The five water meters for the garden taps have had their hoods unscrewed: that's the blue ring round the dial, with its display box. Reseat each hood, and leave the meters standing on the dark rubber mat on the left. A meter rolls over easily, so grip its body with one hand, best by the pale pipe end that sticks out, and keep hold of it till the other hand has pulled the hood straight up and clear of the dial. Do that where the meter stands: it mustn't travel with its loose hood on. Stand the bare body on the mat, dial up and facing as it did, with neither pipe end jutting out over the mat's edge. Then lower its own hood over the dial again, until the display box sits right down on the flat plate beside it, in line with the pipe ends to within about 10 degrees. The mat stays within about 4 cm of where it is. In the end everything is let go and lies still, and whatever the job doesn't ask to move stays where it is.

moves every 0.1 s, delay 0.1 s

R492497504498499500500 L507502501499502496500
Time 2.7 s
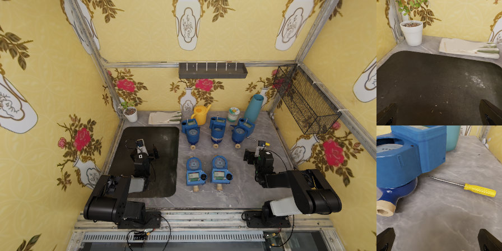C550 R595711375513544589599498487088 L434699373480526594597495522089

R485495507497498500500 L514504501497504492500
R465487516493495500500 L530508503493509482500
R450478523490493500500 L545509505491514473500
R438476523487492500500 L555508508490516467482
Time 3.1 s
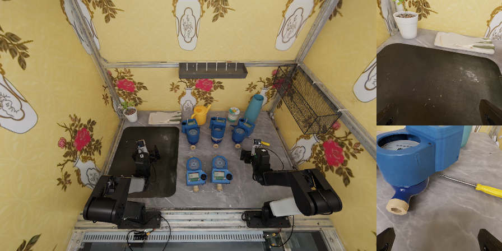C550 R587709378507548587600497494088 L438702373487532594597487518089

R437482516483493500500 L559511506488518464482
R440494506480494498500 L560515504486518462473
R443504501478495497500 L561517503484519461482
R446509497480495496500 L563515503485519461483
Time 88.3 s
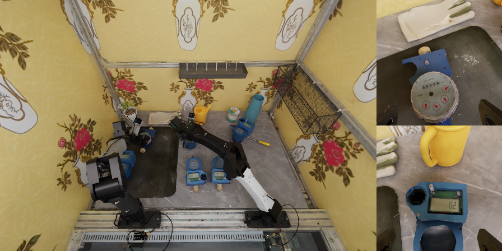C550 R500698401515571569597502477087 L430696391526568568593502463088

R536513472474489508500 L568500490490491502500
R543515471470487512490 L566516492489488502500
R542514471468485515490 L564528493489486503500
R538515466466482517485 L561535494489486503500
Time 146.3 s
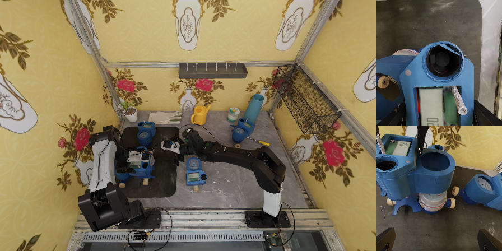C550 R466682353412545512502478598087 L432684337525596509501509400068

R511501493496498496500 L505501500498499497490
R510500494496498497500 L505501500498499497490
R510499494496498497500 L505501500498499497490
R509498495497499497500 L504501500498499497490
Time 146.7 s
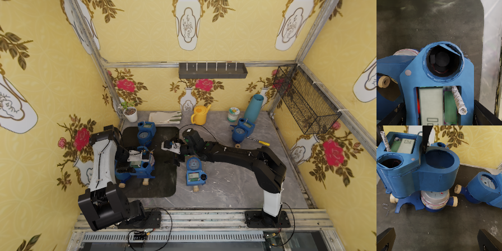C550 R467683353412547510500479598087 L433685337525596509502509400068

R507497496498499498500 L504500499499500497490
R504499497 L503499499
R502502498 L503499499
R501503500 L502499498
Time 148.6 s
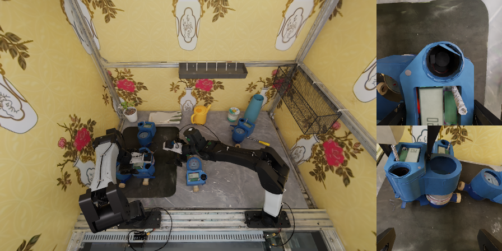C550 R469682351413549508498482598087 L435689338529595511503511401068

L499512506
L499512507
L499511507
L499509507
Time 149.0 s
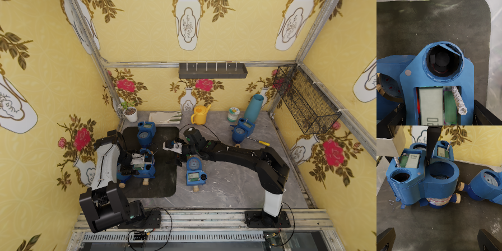C550 R469682351413549508498481598087 L435692338529595511503511401068

L499508506
L499506506
L500504505
L500503505
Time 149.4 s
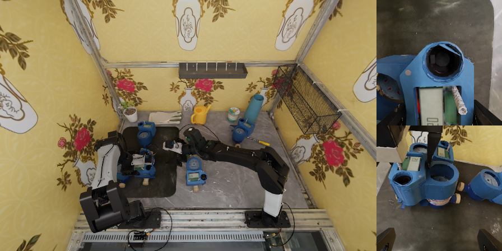C550 R469682351413549508498481598087 L435694339529595512503512401068

L500503505
L500503504
L500503504
L500501502
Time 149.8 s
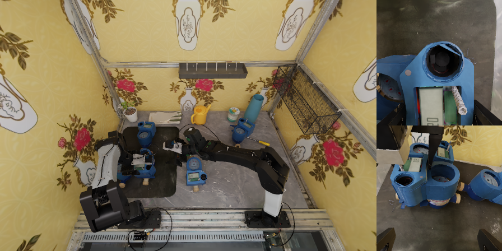C550 R469682351413549508498481598087 L435694339529595513503512401068

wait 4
L500501500
L500502500499500500490
L500505500497500500490
L500507500496500499490
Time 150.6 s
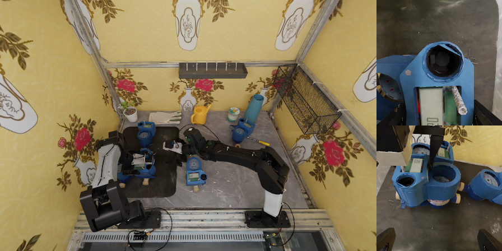C550 R469682351413549508498481598087 L435695340529595513503512401068

L499508500496500499490
L499508499496500499490
L499507499496500500490
L500507498496500500490
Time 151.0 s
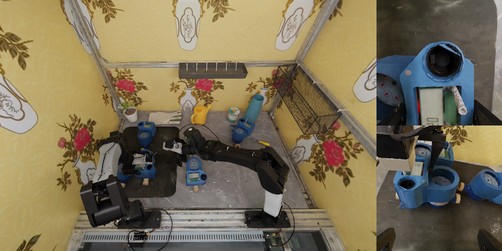C550 R469682351413549508498481598087 L435697340530595509503509400068

L500509499496500501490
L500511499496500502490
L500513499497500503490
L500515498497500503490
L500515498498500503490
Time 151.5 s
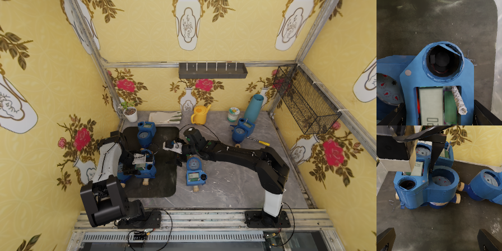C550 R469682351413549508498481598087 L435697340530595509504508400068

L500516498497501503490
L500515498497501502490
L499515498496501502490
L499515497496502501490
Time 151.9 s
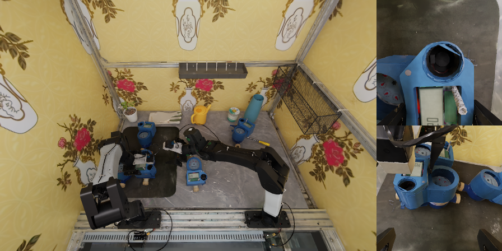C550 R469682351413549508498481598087 L435697340528595510505509401068

L499515498496502501490
L499515498496502501490
L499515498496502501490
L499515498496502501490
L499515498496502501490
L499515497496501502490
L499515498496502501490
L499515498496502501490
L499515498496502502490
L499515498496502502490
L499507499498500501490
L499500500500499500490
L499499500
L499498501501500500490
L498495501502501500490
L498492501503501500490
L498491501503502500490
L499490501504502500490
L499490501504502500490
L499490501504502500490
L498491501503501501490
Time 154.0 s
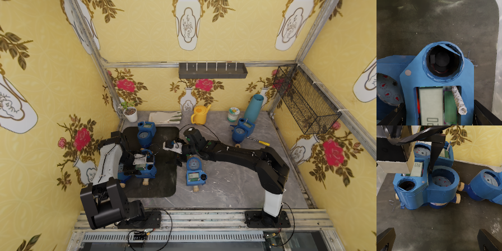C550 R469682351413549508498481598087 L435697340529595511504510401068

L497491501
L497491500
L497492501
L498494501
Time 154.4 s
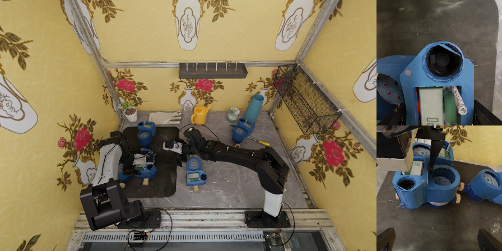C550 R469682351413549508498481598087 L435695340529595512503512401068

L499498500
hold
hold
hold
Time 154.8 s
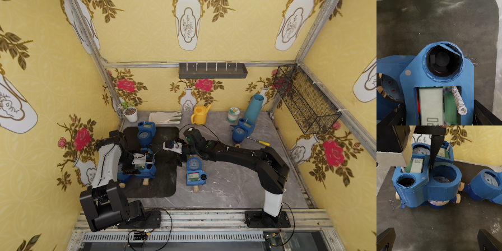C550 R469682351413549508498481598088 L435694340529595513503513401068

hold
L498501498
L497501496
L497501497
L499501497
L501502497
L501502498
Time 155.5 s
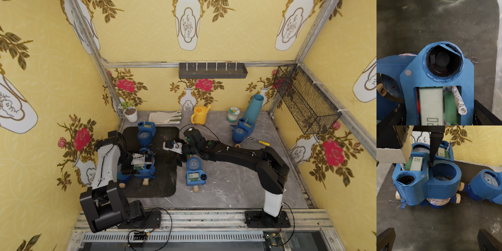C550 R469682351413549508498481598088 L434694340528595514503514401068

L501502498
L501502498
L501502498
L501502498
L501502498
L500502498
L500502498
L500502498
L500501499
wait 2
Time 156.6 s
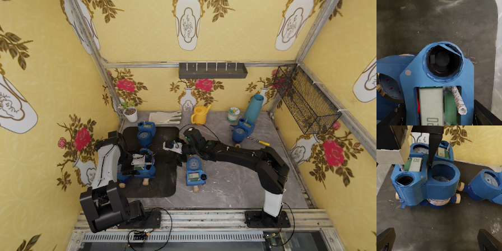C550 R469682351413549508499481598088 L434694339528595513503513401068

hold
L500502500
L500503500499500499490
L500505500497500499490
L500507501496500499490
L500510501495500498490
L500511500494500498490
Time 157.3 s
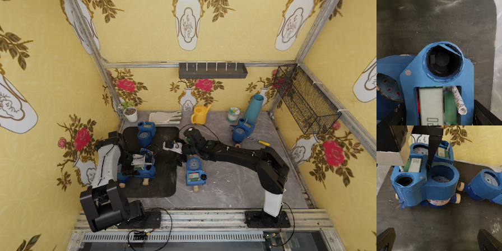C550 R469682351413549508499481598088 L434695339529595512503511401068

L500510500495500498490
L500510500495500499490
L501510501497501500490
L501511501498501501490
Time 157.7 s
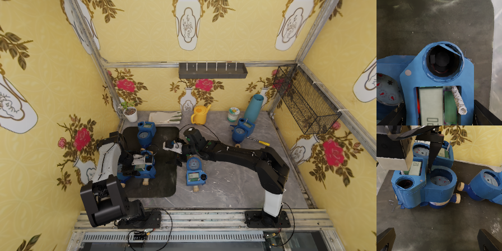C550 R469682351413549508499481598088 L434697339530595508503507400068

L500512500498500502490
L500512499498500503490
L500510497497500503490
L500509497497500502490
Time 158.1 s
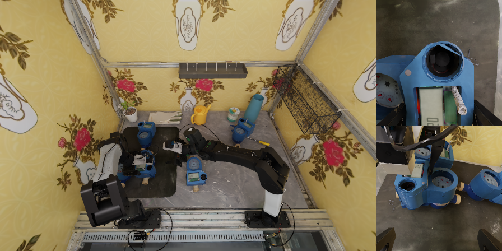C550 R469682351413549508499481598088 L435699340530595509502509400068

L499506498497499502490
L499504499
L499504499
L499503500
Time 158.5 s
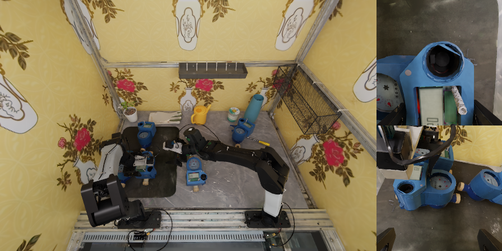C550 R469682351413549508499481598088 L435700339529595508502508400068

L499503500
L499502500
L498502500
L499502500
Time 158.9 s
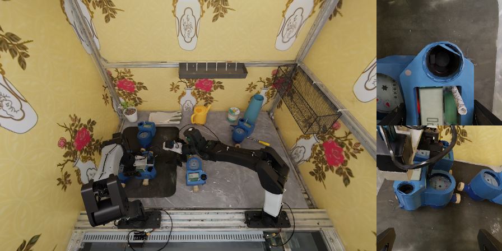C550 R469682351413549508499481598088 L435701339528596507502507400068

hold
hold
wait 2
R502502501496504497500 L499502499
R504503502491507495500 L499503500
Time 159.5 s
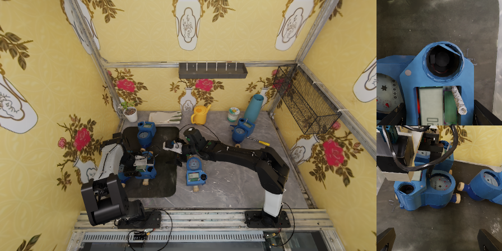C550 R469682351413549508499481598088 L435701339528596507502507400068

R510508506481515489500 L499504500
R514509509473521485500 L500504500
R519510513468526483500 L500504499500500500522
R525516514465528480500 L500504499500500500522
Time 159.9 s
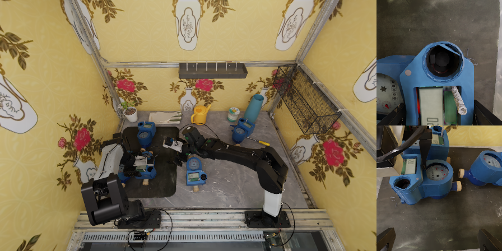C550 R471684354419558511510496599088 L435701339528596507503507400070

R531523514462529478491 L499499500500500500517
R534527513461530477491 L499495501
R538529510460530476488 L497488501
R541528508460530476493 L496482501
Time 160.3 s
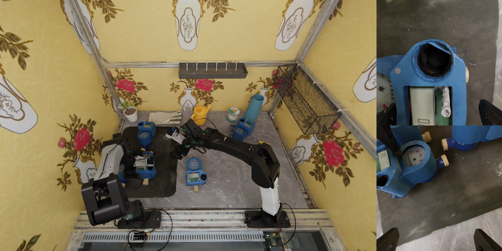C550 R478689361435575509538522590078 L435701339528596506503506400088

R544528507461529476492 L495474501
R547529505461529476495 L494470500
R549529502461528477500 L493468498
R550529499462527478500 L494467496
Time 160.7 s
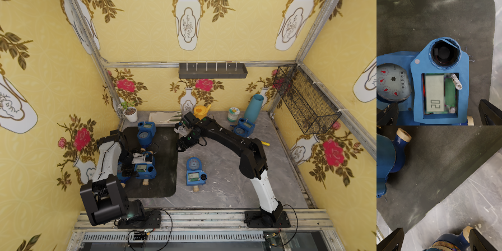C550 R488697369453588499568537563069 L433695340527596508503507400088

R547527494464524480500 L498471495
R544525490466522482500 L501475494
R536520485471518485500 L516482492500502499500
R529515482474515487500 L528486491
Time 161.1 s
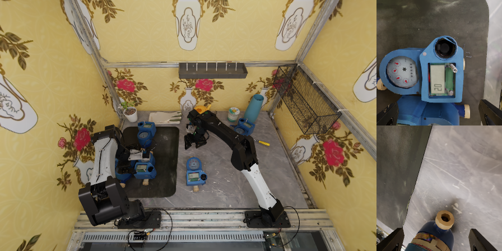C550 R500706375465593485585538536069 L432687340527596508503508400088

R514507478481510491500 L548488488503500499500
R501501477487507495500 L560489485505498499500
R494497476491503497500 L566491483506495498500
R491496477493502499500 L566491487507492498500
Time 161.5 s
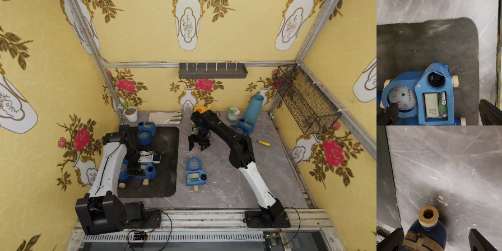C550 R506711373472592473593533518069 L448684335527596508496509401088

R492493482495501500500 L564492491508488498500
R496493485496501500500 L563492493508486497500
R498489490 L562492494509485497500
R499489491 L562490497510484496500
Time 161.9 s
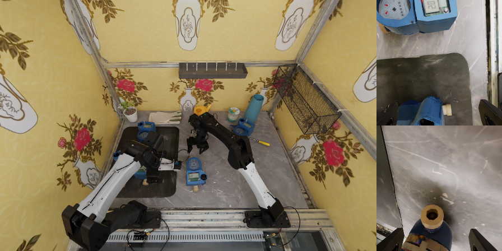C550 R505713370473592470593532516069 L471682327527595511494514401088

R498486492 L560490499511484496500
R498485492 L559489502511483495500
R498485492 L553487507511484494500
R499486493 L549486510511486493500
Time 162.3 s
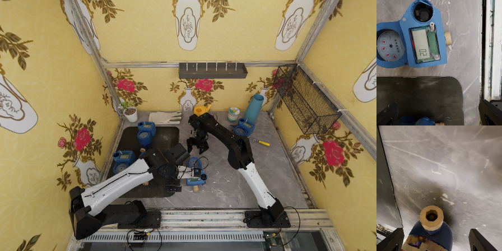C550 R504714370473591470593533516069 L487684321524596516497518402088

R500488495 L536493514509489494500
R500493497 L526501517507491495500
R501498500 L517503518506494496500
L513504515505496496500
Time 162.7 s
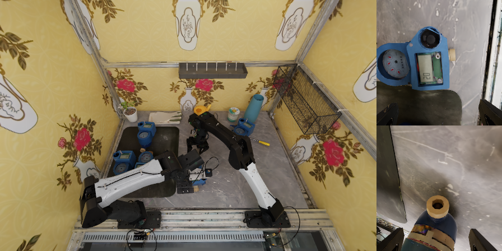C550 R504710368472591469593534515069 L498685321522595523506522403088

L509502512504498496500
L507500509503499496500
R500501501 L507497508503499496500
L507496508503499496500
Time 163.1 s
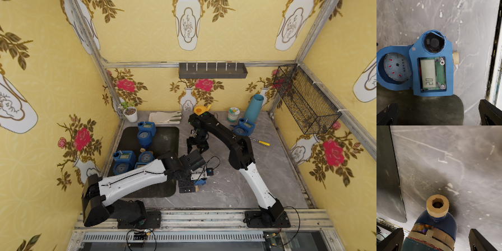C550 R504710368472591469593534515069 L499687323522594524507523403088

L506496507503499497500
L506496507503499497500
L505497507503499497500
L504497505502499498500
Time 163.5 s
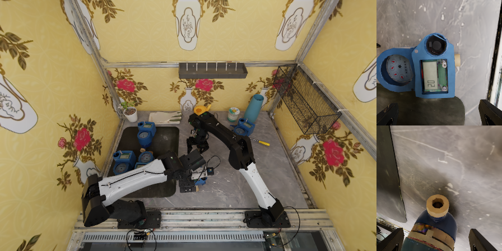C550 R504710368472591469593534515069 L500686323524594525508524403088

L502498504
hold
hold
hold
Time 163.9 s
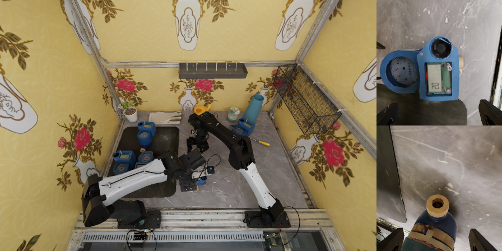C550 R504710368472591469593534515069 L501686325525593527509525404088

hold
L501502500
L501504501499500501500
L502512503497499502500
L502518504496499503500
L503521504496499503500
